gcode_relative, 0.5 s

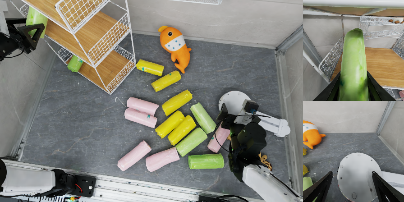R 378 -309 84, 92 -9 -39, -9 -100 1, 88. L 489 425 304, 90 -38 -22, -38 -92 3, 47. Camera 150 -3 723, 31 5 -95, 15 -99 0

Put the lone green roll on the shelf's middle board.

T2 G91 G1 X17.4 Y-10.3 Z-26.0 A-1.4 B1.3 C-0.4 S58.9
